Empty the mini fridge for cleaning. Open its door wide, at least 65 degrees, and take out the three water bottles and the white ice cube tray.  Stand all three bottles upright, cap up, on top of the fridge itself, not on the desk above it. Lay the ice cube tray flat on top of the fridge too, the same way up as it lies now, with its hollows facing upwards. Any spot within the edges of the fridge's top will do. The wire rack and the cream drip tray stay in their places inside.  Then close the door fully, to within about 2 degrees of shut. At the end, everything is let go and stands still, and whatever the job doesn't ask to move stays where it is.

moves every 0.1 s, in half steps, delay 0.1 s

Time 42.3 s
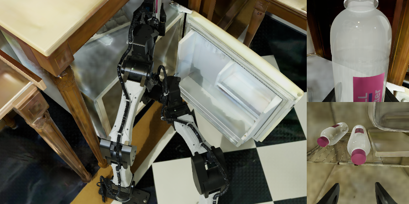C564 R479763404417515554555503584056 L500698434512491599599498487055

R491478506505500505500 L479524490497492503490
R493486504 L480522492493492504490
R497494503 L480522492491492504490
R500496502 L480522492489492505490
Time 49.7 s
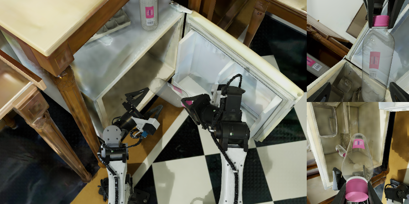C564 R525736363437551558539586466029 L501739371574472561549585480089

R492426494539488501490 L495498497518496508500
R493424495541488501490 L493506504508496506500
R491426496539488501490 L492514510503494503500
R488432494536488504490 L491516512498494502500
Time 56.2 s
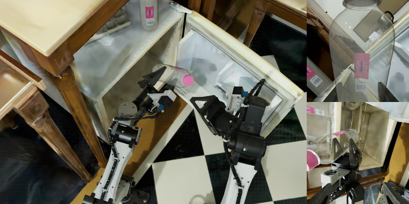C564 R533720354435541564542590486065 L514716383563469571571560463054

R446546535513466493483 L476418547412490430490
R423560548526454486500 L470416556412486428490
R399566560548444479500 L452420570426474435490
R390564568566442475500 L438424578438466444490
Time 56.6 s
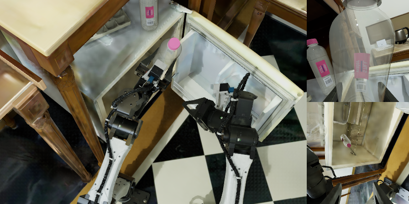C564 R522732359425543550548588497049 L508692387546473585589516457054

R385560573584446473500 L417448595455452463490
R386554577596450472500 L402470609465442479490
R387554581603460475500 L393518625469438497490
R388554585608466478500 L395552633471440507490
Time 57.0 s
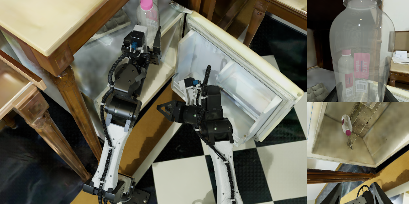C564 R502745366416538539552575541049 L493676399514477596599495484054

R387556587610474479500 L429580611474458510490
R385558590611482481500 L456584588477474509490
R386544583613490483500 L489578552486492509490
R388526577613496484500 L505572532492500508490
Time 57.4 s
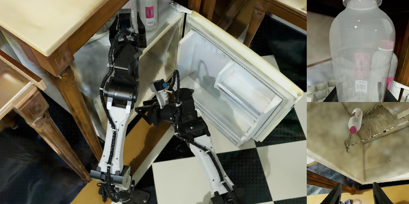C564 R483759374413530538549542577049 L481686412492489599600495507054

R396506573594502489500 L511564522498504509490
R403494569574506493500 L512538506504506507490
R411484567549510499500 L511510493513508505490
R411470569533510503500 L510510491511508504490
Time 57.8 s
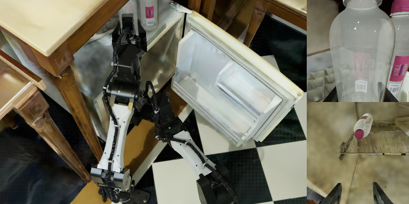C564 R466765381413524543546510588049 L481698415492495600600497508054

R413460567524510505500 L512508497509508504490
R414468563517508504500 L513508503505508505490
R426484552511508504500 L513508505503508505490
R438502545504508501500 L513508505501508506490
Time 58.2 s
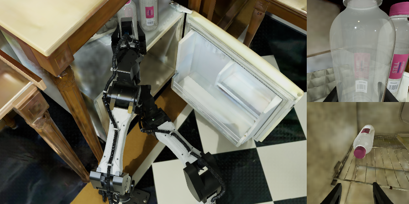C564 R452758390413517546547502588049 L481698414492492599600497508054

R464510531500508500500 L513508505501508506490
R481512523500508500500 L513508505501508506490
R493514514498506500500 L513508505501506506490
R493514514 L511508504499506504490
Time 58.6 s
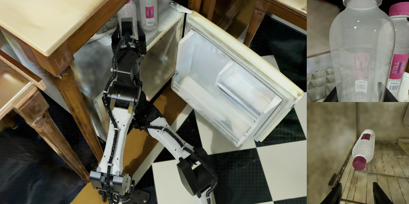C564 R448758392413517547548501588049 L481698414492490599600498508054

R492514512 L511508504498506502490
R492514512 L509508504498506502490
R492512510 L507508503
R494504508 L505508503
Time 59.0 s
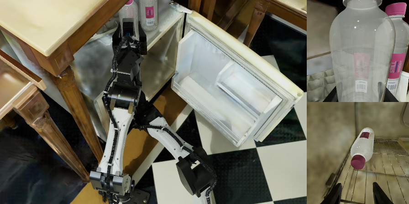C564 R448761393414518548549502587049 L482698414494489599600499506054

R497494503 L503508503
R498488500 L501508504
R500490500 L500508502
R500490500 L500508502
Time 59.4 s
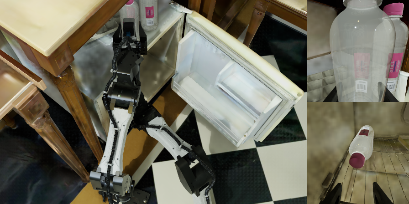C564 R447761394415519548550502587049 L483698414495489599600499505054

R500490500 L500508502
R500492500 L500508502
R500494498 L500508502
R500496498 L500506502
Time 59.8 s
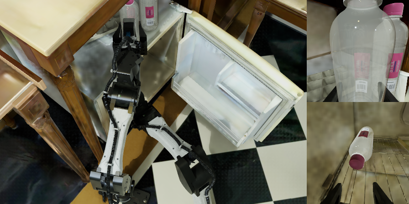C564 R447760394414518549550502587049 L483698414495489599600499505054

L500506502
L500506502
L500506502
L500506502
L500506502
L498506502
L498506502
L498506502
L500506502
R487498507500502498500 L498506502496498501537
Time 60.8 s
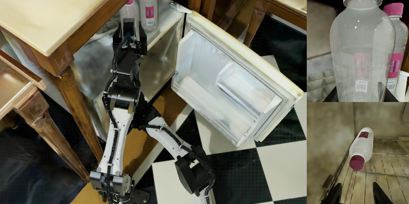C564 R447760394414517549550502587049 L483698414495489599600499505054

R475498516 L498506502496498501537
R460500523 L498500484496498501529
R454522531494504493500 L500494465
R458530532491504490500 L499486434
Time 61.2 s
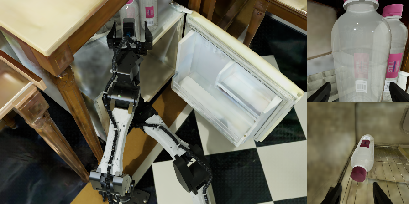C564 R441756396414513549549500587049 L482697413495488599600499505089

R463530529490506490500 L500486412
R473532525490504490500 L502494420492498500500
R479532523492504492500 L498508437488496503500
R488532517492504492500 L499526478484494504500
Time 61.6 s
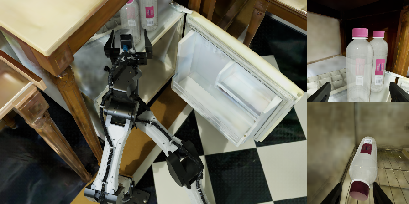C564 R436756400414515549550500587049 L483688396496482598600496503089

R494532512492504492500 L501540506480494504500
R499532506492502492500 L502542518481496506500
R499532506492502494500 L502538520483496506500
R499530506492502494500 L502534520485498505500
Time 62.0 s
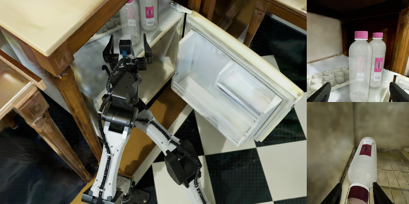C564 R435756400415515550550500586049 L482689395496484599600496504089

R499532506492502494500 L502532518485498505500
R499530506492502494500 L504528518487498505500
R501526504495502495500 L503520514491498504500
R500516502495500497460 L501506506
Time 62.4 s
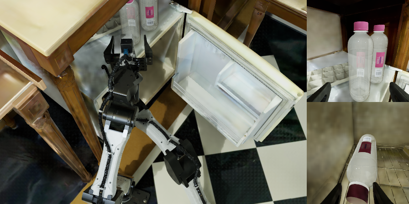C564 R435759401415518550551501586049 L483694397495491599600499505089

R500504500498500498460 L500494498
R497502497500498500469 L499488494
R497502495500498500471 L499490496
R497500495500498500471 L500496498
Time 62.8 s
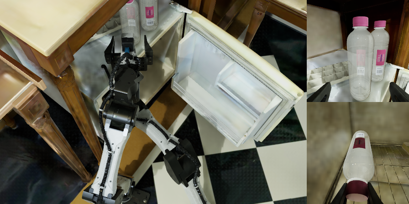C564 R435760402416519552553501585030 L483694397495491599600499505089

R497500495500498500471 L502496500
R499500496
R497500497
R497502497
R497500497
R499500496
R499502496
R497502497
R499500496
R499502496
R499502496
R499502496
R499502496
hold
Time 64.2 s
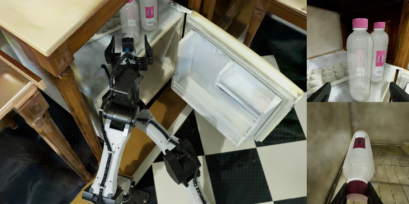C564 R435760402416519551553501585030 L483693397495490599600499505089

R497502497
R499502496
hold
hold
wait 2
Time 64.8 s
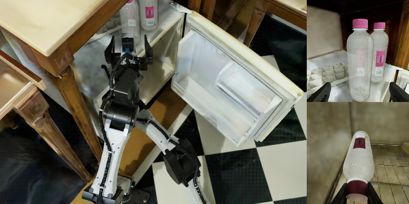C564 R435760402416519551552501585030 L483693397495490599600499505089

hold
R514492489500498500490
R526484480502498502490
R550476466
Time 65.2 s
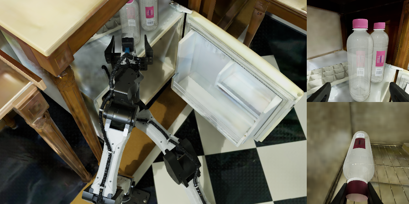C564 R436760400416518551552501586030 L483693397495490599600499505089

R568468458502500502490
R585464458505502503490
R594456460508504506490
R605454464493502516490
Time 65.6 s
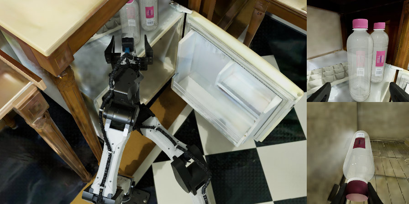C564 R444760391415519549550502587030 L483693397495490599600499505089

R611454465479502525490
R610452469457502538490
R605450474441506546490
R601440475432506554490
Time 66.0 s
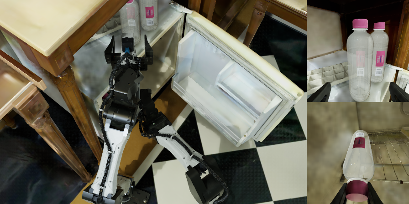C564 R459760383412519543547524585030 L483693397495490599600499505089

R601430473429506559490
R602422469430504563490
R601412467433504565490
R599400465435502564490
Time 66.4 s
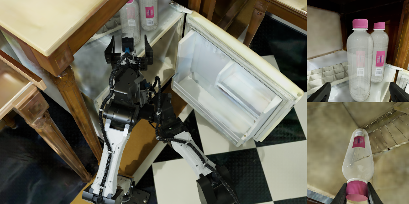C564 R472760377409514538537567565030 L483693397495490599600499505089

R598388461439502565490
R597390459440502563490
R599392457444502560490
R598378463466506541490
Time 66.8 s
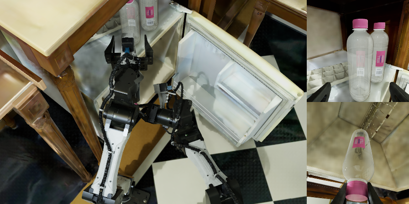C564 R486758371407507536518595527030 L483693397495490599600499505089

R598366470486508522490
R587360476501512506490
R577346478511514495490
R565336479523514493490 L502508491500502508500
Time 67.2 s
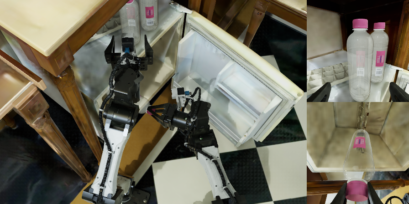C564 R498755369409514538514599499030 L483693397495490599600499505089

R562336474530514489490 L504516481500506518500
R560348468532514487490 L507532459501512539500
R561360470529516485490 L513538440502520555500
R559366470531516483490 L520544417510526572500
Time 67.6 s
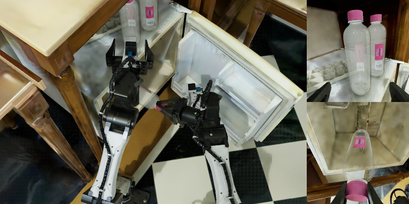C564 R506744367412522542520598491030 L484699393500492600599513501089

R559370472530518481490 L522548409517530582500
R561384478530520479490 L530560407525532591500
R560400484526520478490 L536562408530532594500
R564420492519520477490 L545578408537532592500
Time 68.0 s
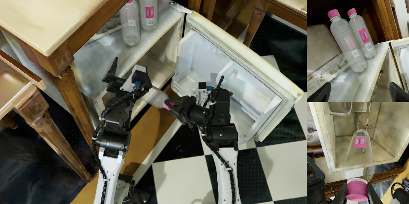C564 R513735363418530548528595487030 L484708378515487598586551493089

R565430498515522476490 L548592405543534589500
R563436498515520474490 L556612424547542569500
R561438496517518474490 L566620440546550551500
R544438494522512481490 L579600476542564531500
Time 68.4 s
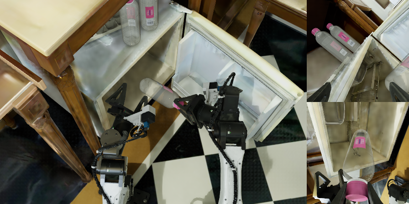C564 R521734363426543552536590476030 L488727366535478591562579495089

R530440495528506488490 L583574495535570519500
R518440498531502493490 L568526503536566514500
R513432501534500494490 L557502506531562511500
R513428505536500496490 L537490500527548510500
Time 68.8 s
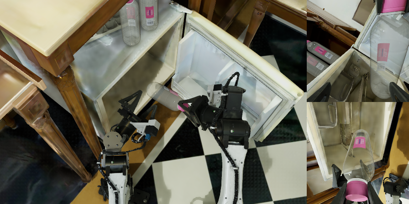C564 R523736362429549551539587471030 L497740372562473573552584487089

R514426507538500495490 L526490490521540512500
R510430508536500498490 L518492480516526507500
R503444505531498499490 L510498481507516505500
R499458504523498501490 L507502484500510502500
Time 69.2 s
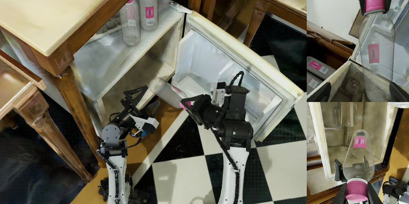C564 R525731363431546556540589478030 L500738373574469560546588489089

R496464501518498500490 L501510494494506499500
R496470499515498501490 L498514498491504498500
R497478497511498502490 L496516501489502496500
R497486495506498501490 L497516503489500496500
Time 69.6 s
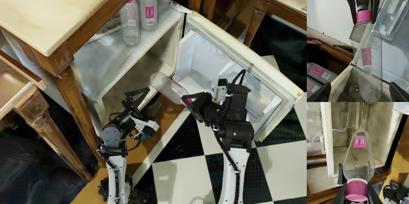C564 R525727364430542558541590484030 L501738371576469558545589489089

R499494494 L497514505491500498500
L498510502493500497500
L499508504
L499506504
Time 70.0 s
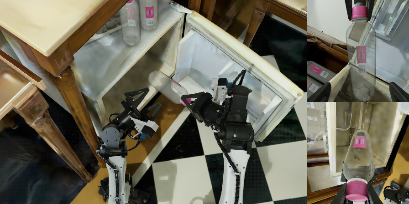C564 R524726363430541558540590486030 L500739371575470558546588487089

L498504502
hold
hold
hold
hold
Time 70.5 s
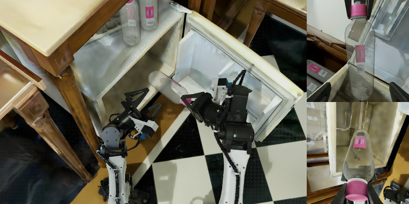C564 R524726363430541558540590486030 L500739372575470559546588485089

hold
hold
L510496508
L520494516498500498500
L533488527
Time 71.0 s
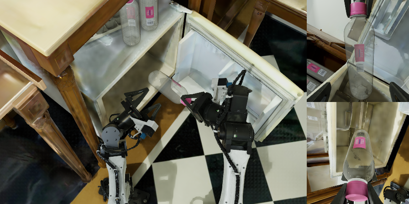C564 R524726363430540559540590486030 L501740372576471559546587483089

L539478534
L538464541506494501500
L535458545508490500500
L532456540511490502500
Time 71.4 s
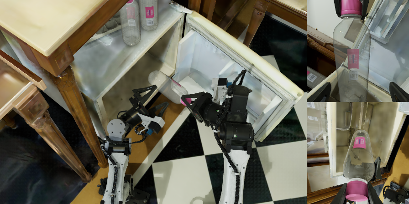C564 R524726363430540559540590486030 L509740376577473557546586478089

L531456536513490501500
L517460523515490501500
L507460513515492501500
L499464506515492501500
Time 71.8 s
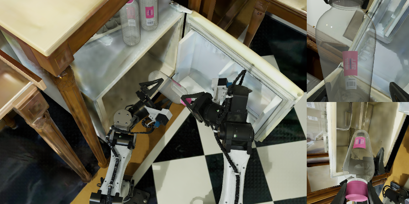C564 R524726363430540559540590486030 L512740381576474560546586478089

L501464504515496501500
L502462502515496501500
L502462502515496501500
L504466499512498499460
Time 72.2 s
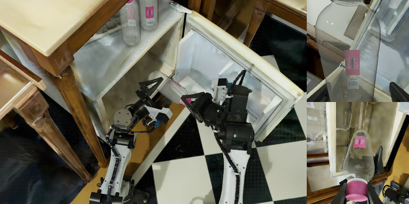C564 R524726363430541558540590486030 L512738381575473560546587481089

L502482500508500500460
L502494500504500501460
L500494500504500499460
L500494498504500499460
